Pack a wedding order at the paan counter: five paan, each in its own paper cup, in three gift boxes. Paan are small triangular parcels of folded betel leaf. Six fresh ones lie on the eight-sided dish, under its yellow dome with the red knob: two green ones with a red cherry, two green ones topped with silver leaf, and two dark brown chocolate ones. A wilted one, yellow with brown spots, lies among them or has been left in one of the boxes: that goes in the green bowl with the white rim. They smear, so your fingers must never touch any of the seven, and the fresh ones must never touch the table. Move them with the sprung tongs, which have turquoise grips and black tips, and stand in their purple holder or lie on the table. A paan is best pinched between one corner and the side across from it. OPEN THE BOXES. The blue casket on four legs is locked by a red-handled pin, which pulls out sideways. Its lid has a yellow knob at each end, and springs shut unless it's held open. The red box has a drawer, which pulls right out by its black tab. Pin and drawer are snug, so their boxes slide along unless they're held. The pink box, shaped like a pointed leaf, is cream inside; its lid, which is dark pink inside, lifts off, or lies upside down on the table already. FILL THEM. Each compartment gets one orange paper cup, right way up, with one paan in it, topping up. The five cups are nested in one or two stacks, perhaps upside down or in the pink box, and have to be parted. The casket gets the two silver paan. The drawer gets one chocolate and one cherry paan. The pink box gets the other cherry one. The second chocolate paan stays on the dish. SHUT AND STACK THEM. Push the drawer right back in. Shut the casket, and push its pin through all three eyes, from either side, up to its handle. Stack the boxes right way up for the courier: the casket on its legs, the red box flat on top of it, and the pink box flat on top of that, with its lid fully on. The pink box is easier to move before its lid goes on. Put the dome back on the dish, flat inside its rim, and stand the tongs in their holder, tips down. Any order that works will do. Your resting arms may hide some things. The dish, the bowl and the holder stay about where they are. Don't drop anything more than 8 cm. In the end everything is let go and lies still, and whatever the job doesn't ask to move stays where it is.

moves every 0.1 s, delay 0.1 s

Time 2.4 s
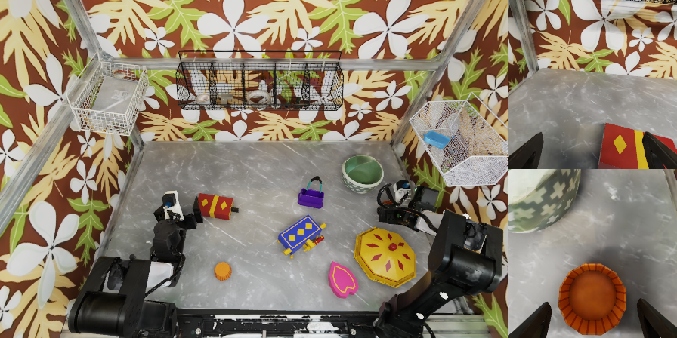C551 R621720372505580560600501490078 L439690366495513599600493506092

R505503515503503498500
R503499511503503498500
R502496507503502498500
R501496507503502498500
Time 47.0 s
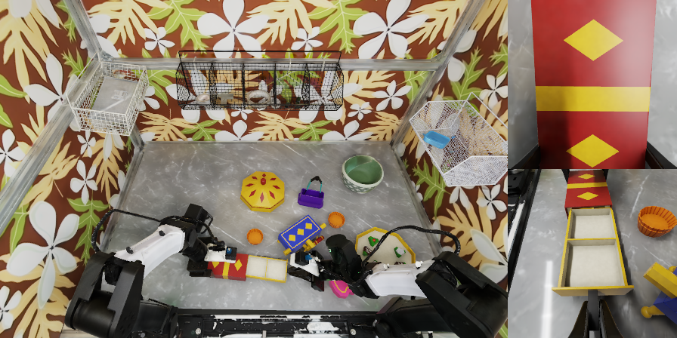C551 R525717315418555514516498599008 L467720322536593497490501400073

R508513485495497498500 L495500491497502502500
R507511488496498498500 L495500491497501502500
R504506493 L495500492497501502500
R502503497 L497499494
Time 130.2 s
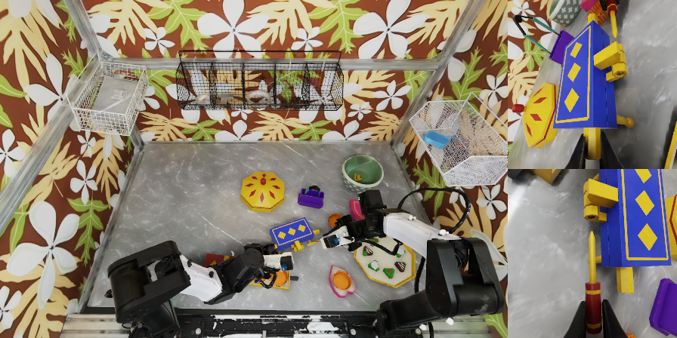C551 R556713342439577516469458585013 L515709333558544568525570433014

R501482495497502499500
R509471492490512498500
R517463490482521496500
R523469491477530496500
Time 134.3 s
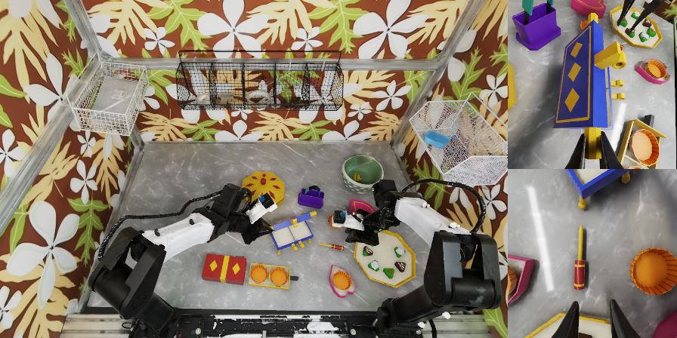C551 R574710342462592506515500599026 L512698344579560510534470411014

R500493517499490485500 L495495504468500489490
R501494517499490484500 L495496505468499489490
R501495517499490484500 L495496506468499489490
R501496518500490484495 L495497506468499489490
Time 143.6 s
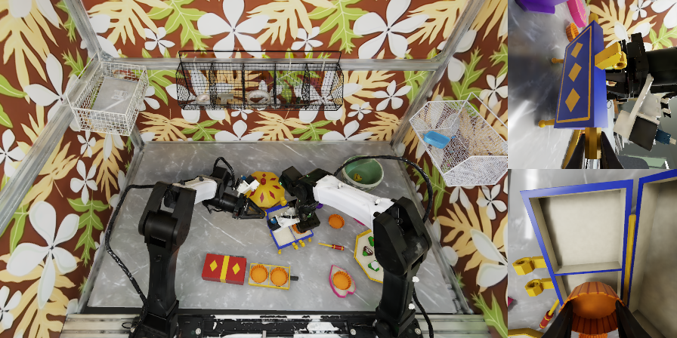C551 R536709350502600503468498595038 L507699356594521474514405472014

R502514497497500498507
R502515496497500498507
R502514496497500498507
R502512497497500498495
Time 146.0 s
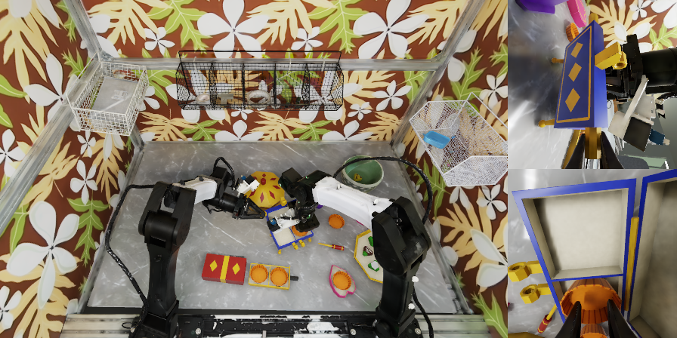C551 R536710350502600503468498595022 L507699356594521474514405472014

R514472508497500498500
R530484513500500501500
R554500514499501500500
R568504520501503502500
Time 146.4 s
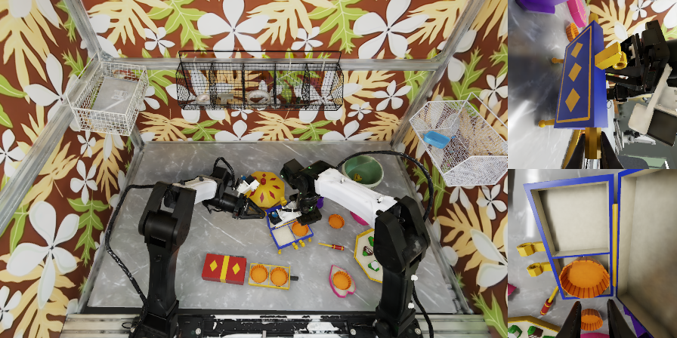C551 R540705352503600501470500595022 L507699356594521474514405472014

R569506525503503504500
R567509526505502504500
R550510520504500504500
R536509513503499503500
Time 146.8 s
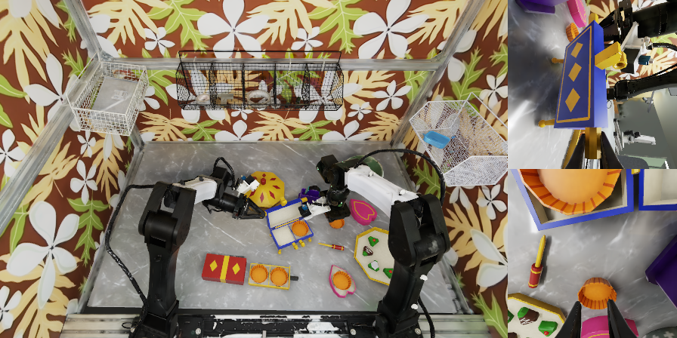C551 R565710358504600498480502598022 L507699356594521474514405472014

R516502508502497503500
R503499504502496503500
R499498502501497503500
R499498501501498503500
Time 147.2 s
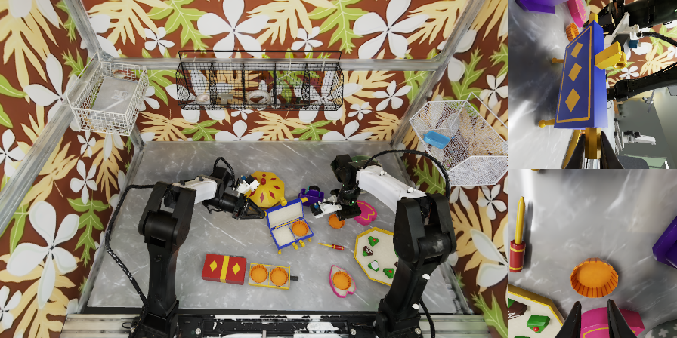C551 R572712361503600500480501598022 L507699356594521474514405472014

R499498500501498503500
R498498500501498502500
R499497500
R499496500
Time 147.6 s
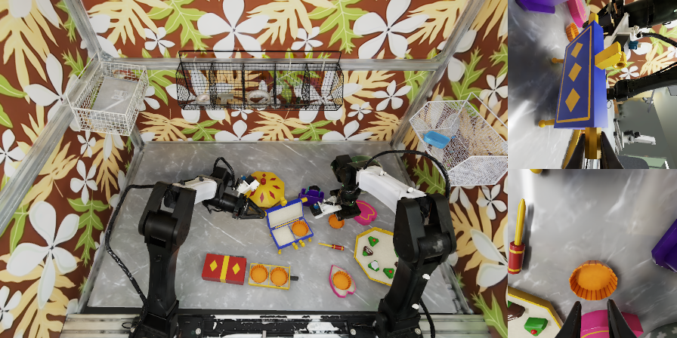C551 R571712361502600500479501598022 L507699356594521474514405472014

R500496501
R500496501
R501497501
R501497501
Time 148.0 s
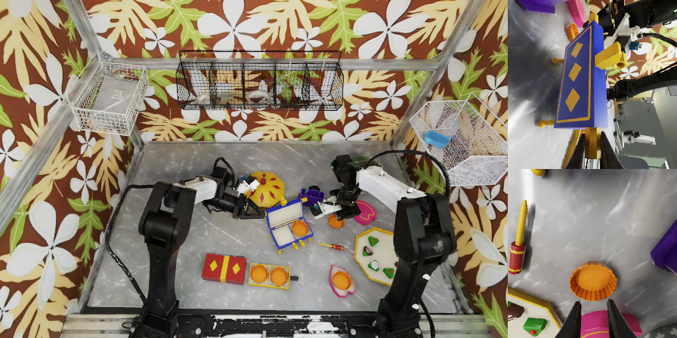C551 R571712361501600500478500597022 L507699356594521474514405472014

hold
hold
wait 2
R501510503
R501520506502500501500
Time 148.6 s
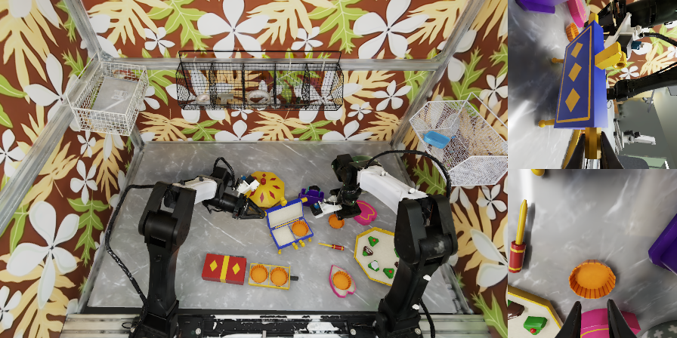C551 R571711361501600501478499598022 L507699356594521474514405472014

R502526504
R501528502500500500500
R500526501498500500500
R499526500
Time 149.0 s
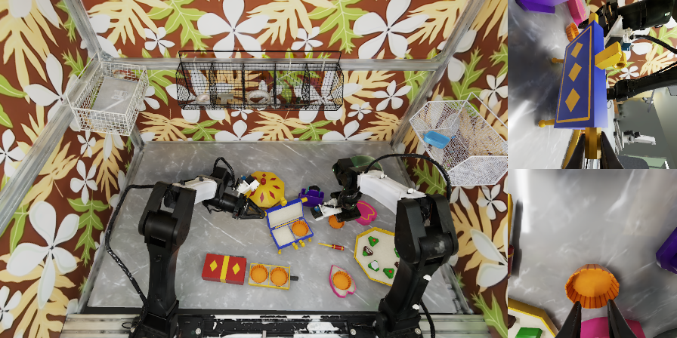C551 R572716361501600503478497598022 L507699356594521474514405472014

R500522498497500500500
R500517497496500500500
R500512499
R500511499
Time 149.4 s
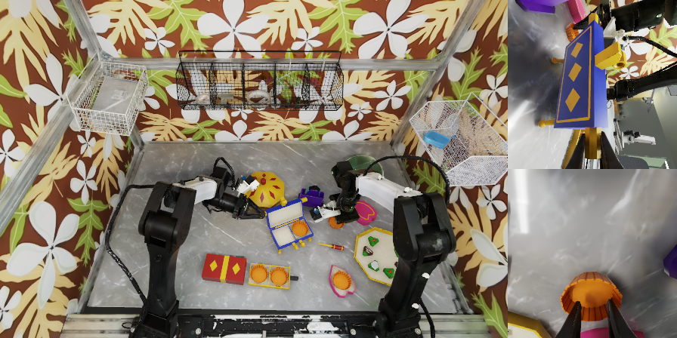C551 R572719361500600503478497598022 L507699356594521474514405472014

R500511499
R499510499
R499508499498500499523
R499504500499500500523
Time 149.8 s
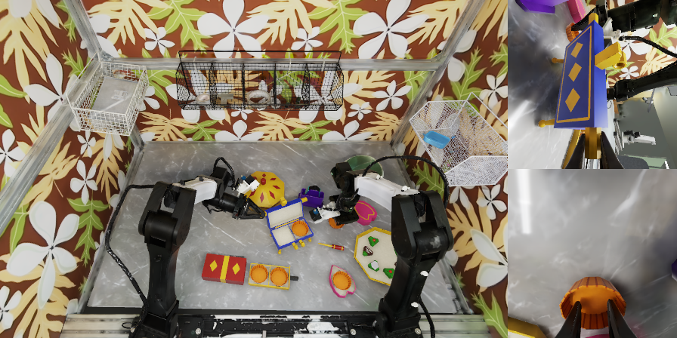C551 R572722361501600500479500598027 L507699356594521474514405472014

R499500501501500500513
R499500501501500500507
R500500501501500500507
R500500500500500500507
R500500500500500500507
R500500500500500500507
R500500500500500500507
R500500500500500500507
R500494502502500500507
R499487504504500500507
R499485505505500501507
R499483505506500501507
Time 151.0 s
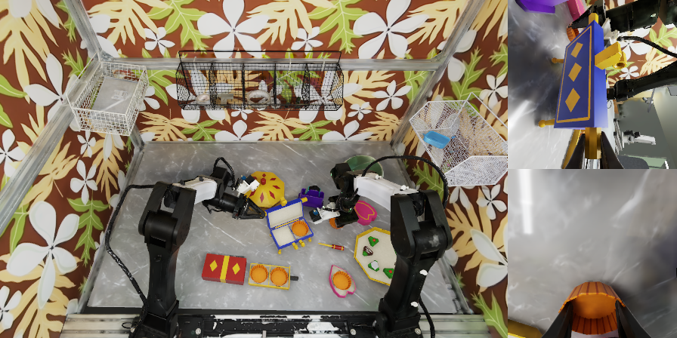C551 R572722361500600500479500598038 L507699356594521474514405472014

R500481502505500501507
R500481498503500500507
R501476496497500499507
R501471495492500498507
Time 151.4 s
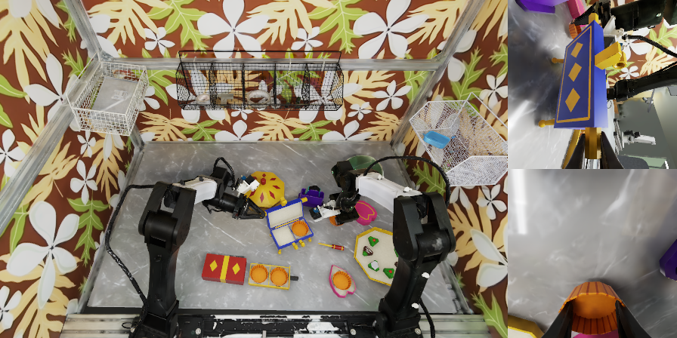C551 R572719362500600503479497598038 L507699356594521474514405472014

R493465487494499498507
R486469475497497499507
R476475456496495499507
R468471450498494499507
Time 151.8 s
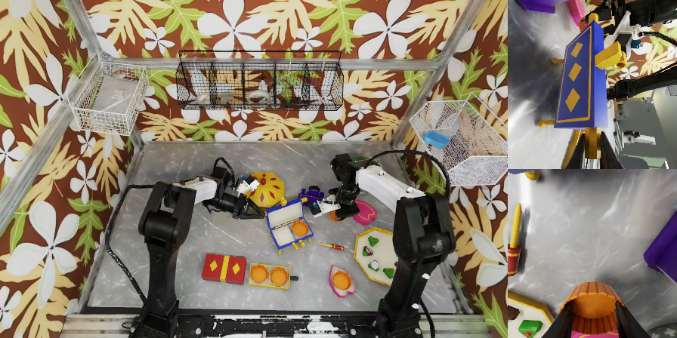C551 R569711360500600501476499597038 L507699356594521474514405472014

R457471453499494499507
R450476455499494499507
R442484464498494499507
R439488473498494499507
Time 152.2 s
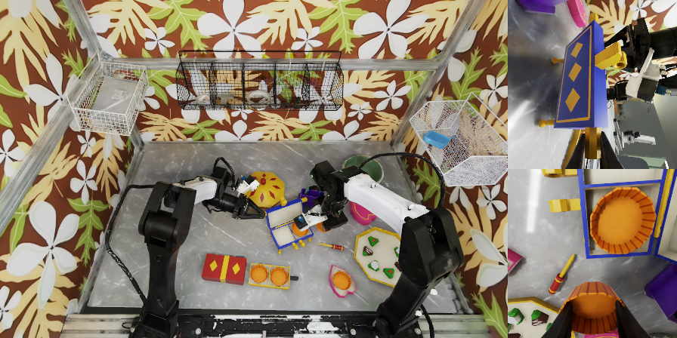C551 R552704347500600501464499593038 L507699356594521474514405472014

R435493489500495500507
R433501501501495500507
R448508503500497499507
R463508503499498498507
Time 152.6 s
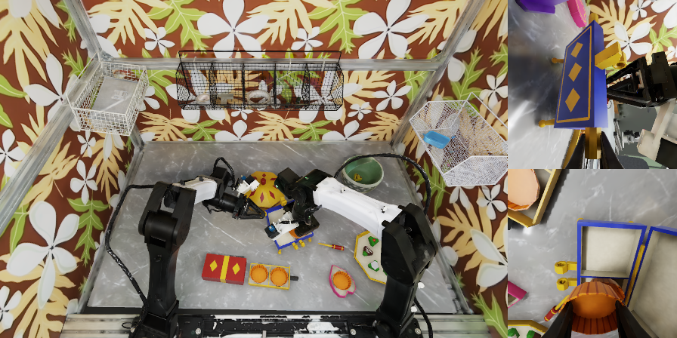C551 R529704344499600501453498588038 L507699356594521474514405472014

R484502502500500499507
R494497502500501499507
R501495501500502499507
R501495501501502499507
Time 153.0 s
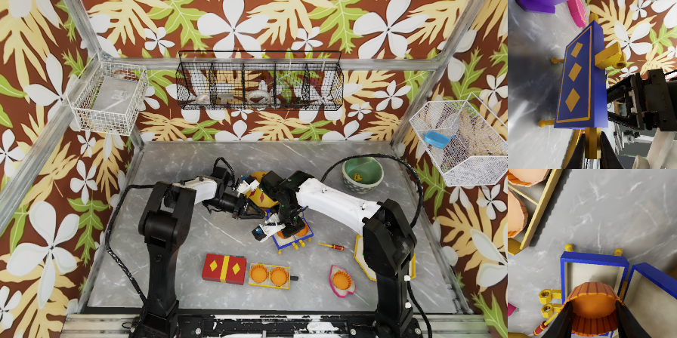C551 R522706344499600501451499587038 L507699356594521474514405472014

R501495501500502499507
R501496501500502499507
R501496501500501499507
R501499500500501499507
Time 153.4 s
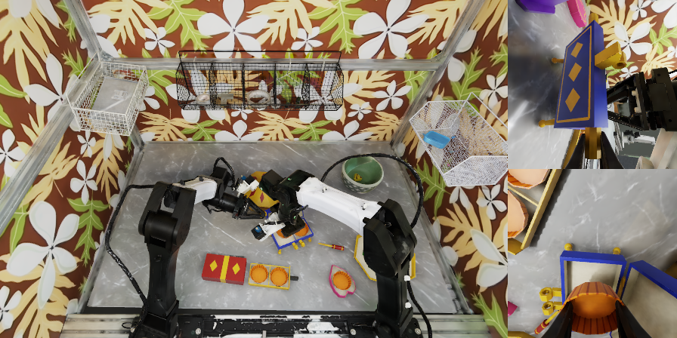C551 R522705344499600501452499588038 L507699356594521474514405472014

R502500500500500499507
R502501500500500499507
R501501500500500500507
R500501500500500500507
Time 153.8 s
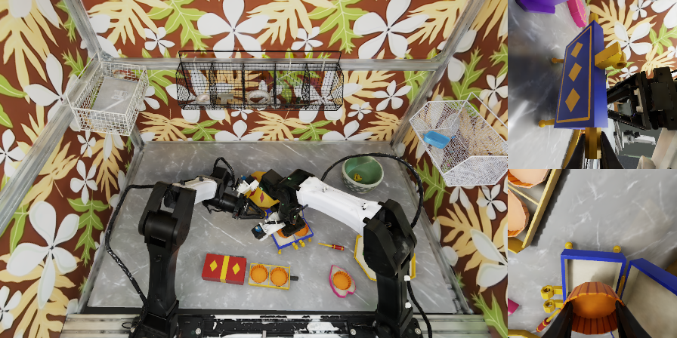C551 R523705344500600501453499588038 L507699356594521474514405472014

R500501500500500500507
R499507501501503498507
R499513501502506496507
R498516501502505497507
R497515500502502498507
R498513499501500500507
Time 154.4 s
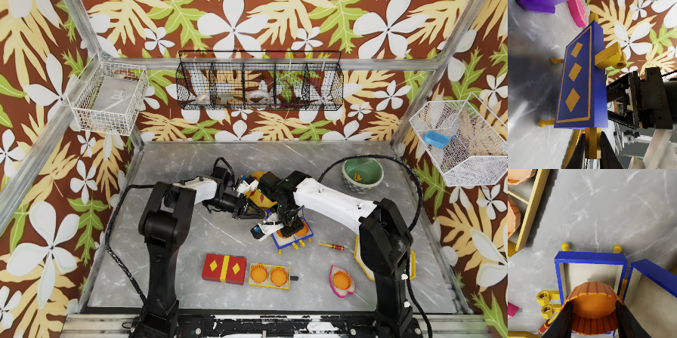C551 R523707345503600502456500590038 L507699356594521474514405472014

R499514499500500500507
R499515498500500500507
R500515497499500499507
R500512497500500500507
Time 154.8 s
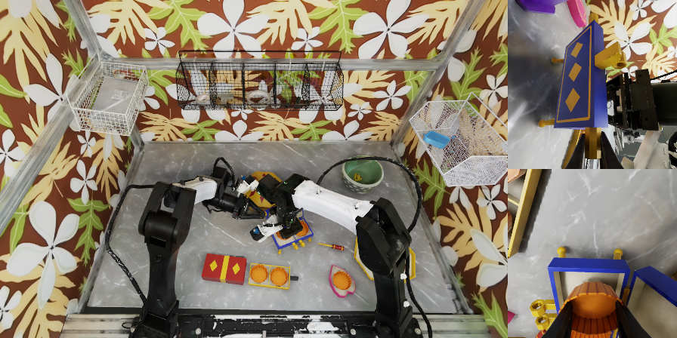C551 R523710345504600502457500590038 L507699356594521474514405472014

R500508498500499500507
R500505498500499500507
R499503498500499500507
R499503498500499500507
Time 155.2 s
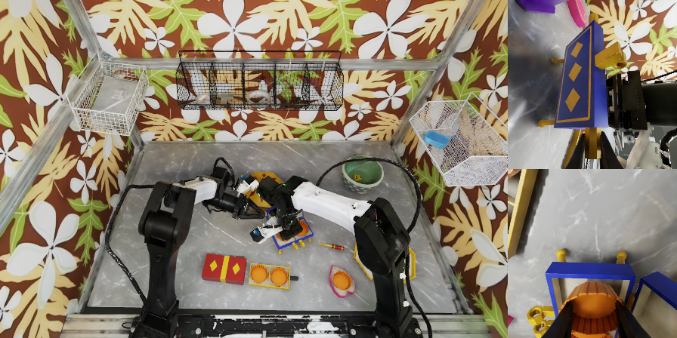C551 R523712345504600502457500590038 L507699356594521474514405472014

R499503498500499500507
R499503498500499500495
R500503498500499500495
R500502498500500500495
R500500499500500500495
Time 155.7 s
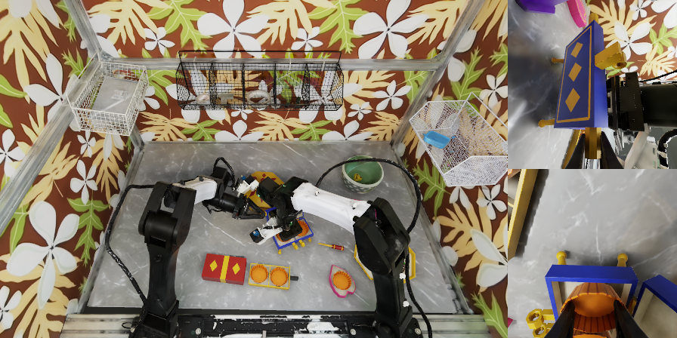C551 R523713344504600502457500590034 L507699356594521474514405472014

R500499500500500500495
R500499500500500500495
R500500500500500500495
R500500500500500500495
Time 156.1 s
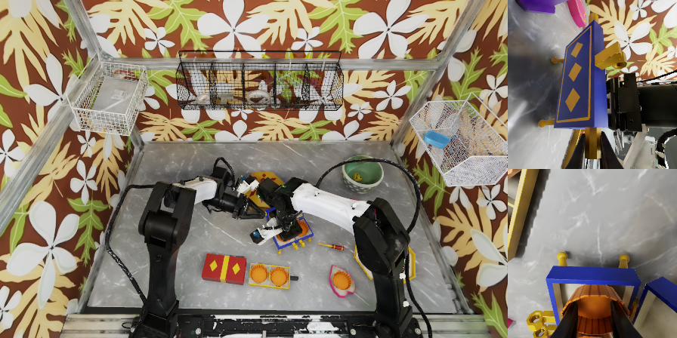C551 R523713344504600501457500590028 L507699356594521474514405472014

R500500500500500500495
hold
hold
hold
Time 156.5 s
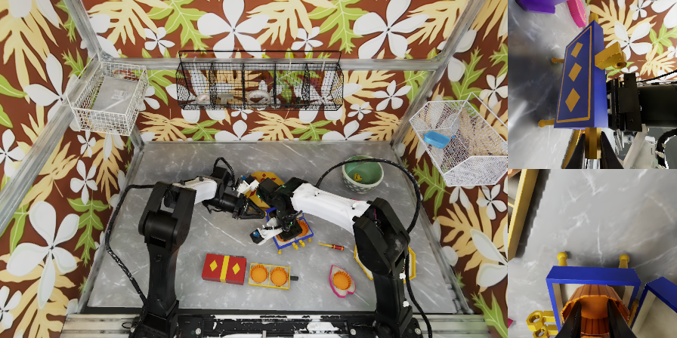C551 R523713344504600502457500590022 L507699356594521474514405472014

hold
R499493501502500502500
R498486502503500503500
R498484502503500504500
R498482502504500504500
R500480500503500503500
R502480498502500502500
R503475497498502498500
R503469497495503495500
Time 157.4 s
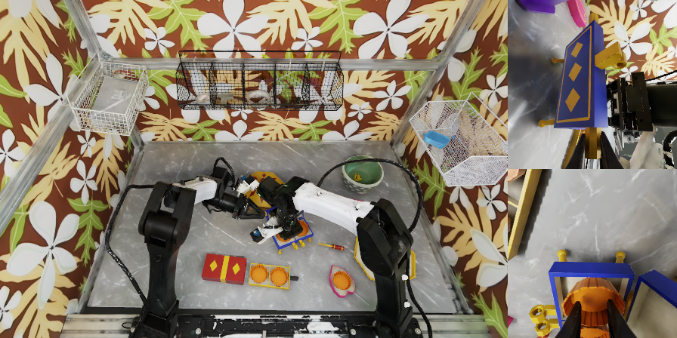C551 R523711344503600502457499590022 L507699356594521474514405472014

R515460503499520498500
R531461505503536500500
R538469501503546500500
R535466504506550502500
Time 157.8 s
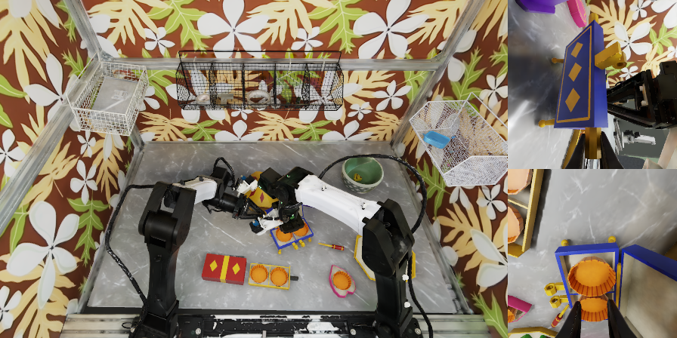C551 R525702345504600502473499596022 L507699356594521474514405472014

R528468508508552504500
R528474509507553504500
R529479513506554504540
R530480518507556504540
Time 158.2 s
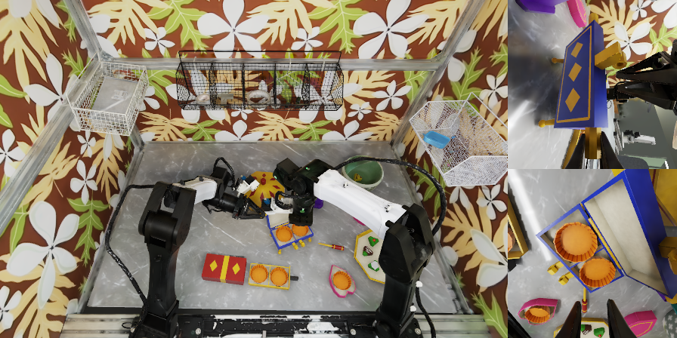C551 R533694348504600507522492597031 L507699356594521474514405472014

R528480521507556505524
R525478524508556506500
R521476529510555507500
R518475534511555508500
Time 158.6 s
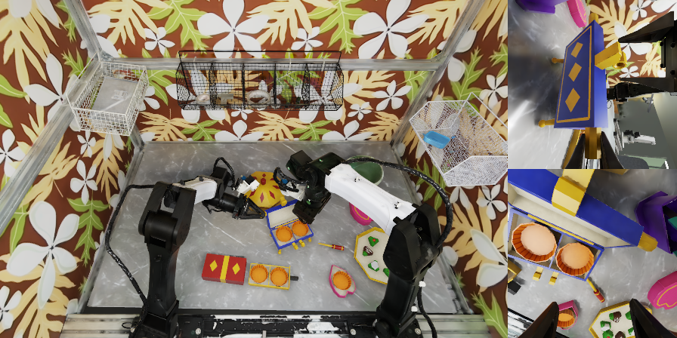C551 R542692353506600508568490572064 L507699356594521474514405472014

R516479538511555508500
R515485540510555508500
R513494544508555508500
R512500546508555508500
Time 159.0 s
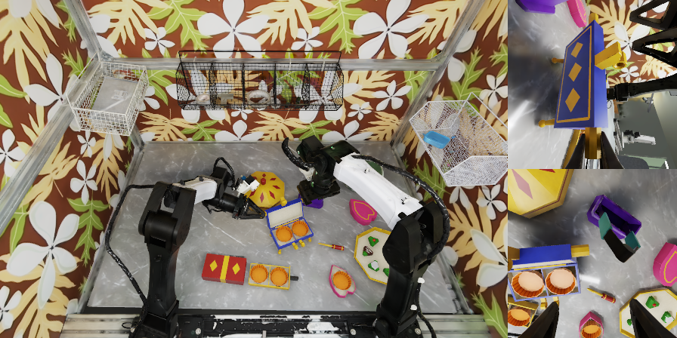C551 R546687364505599515596491527064 L507699356594521474514405472014

R510501540507545507500
R509500531507534505500
R506496521506521503500
R503492516506513502500
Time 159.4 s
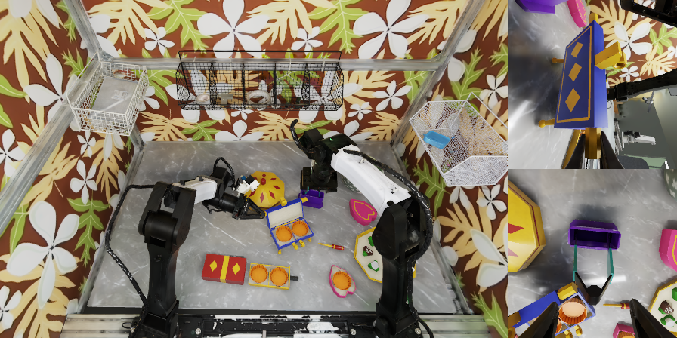C551 R548689374507599515599495487064 L507699356594521474514405472014

R503492513506508502500
R504493511505505501500
R504494510504504500500
R504494510504503500500
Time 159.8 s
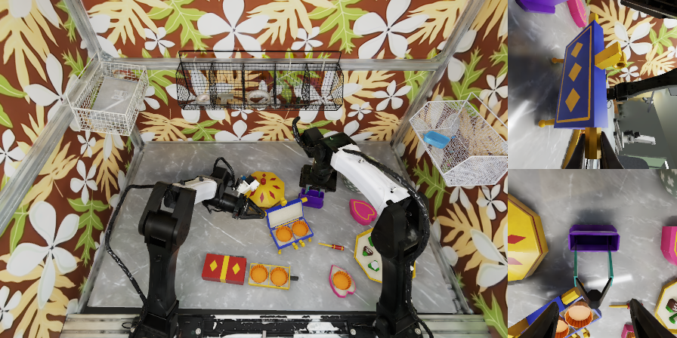C551 R548689375507599516598497481064 L507699356594521474514405472014

R503494509504502500500
R502496507503501500500
R501498504
R500498502
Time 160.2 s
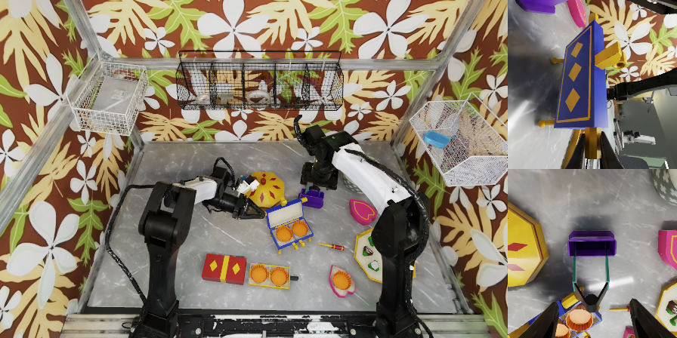C551 R549688377507598518598497478064 L507699356594521474514405472014

R499499502
hold
hold
hold
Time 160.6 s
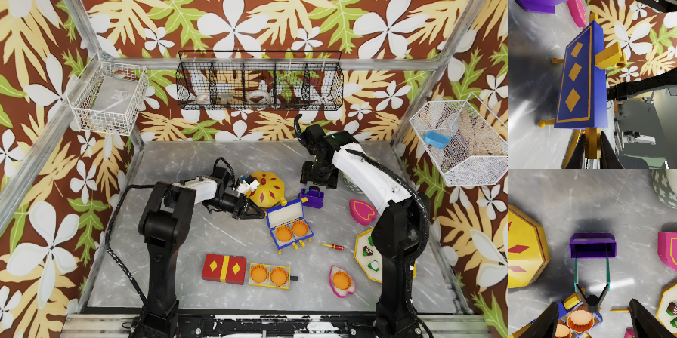C551 R549687377507598520598498478064 L507699356594521474514405472014

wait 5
R499512505503501501500
R499524510506501502500
R500533510506501502500
R501530510506501502500
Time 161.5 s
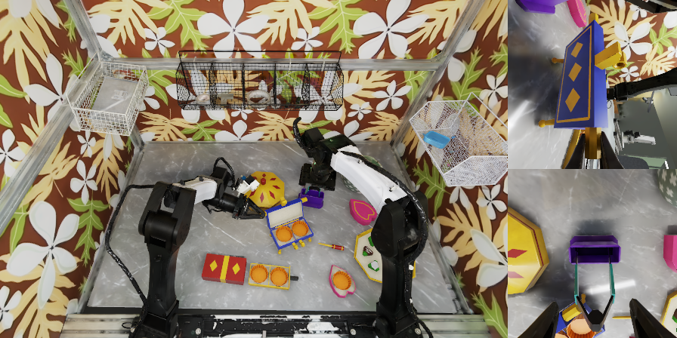C551 R549694378507598520598497478064 L507699356594521474514405472014

R500518512507501503500
R499514511506501502500
R501515507503500501500
R502518503
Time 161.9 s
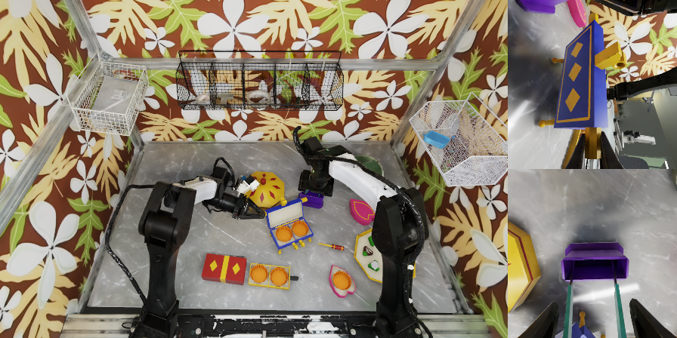C551 R549702381506597523597499477064 L507699356594521474514405472014

R503516500
R502513498
R501508498
R501506498
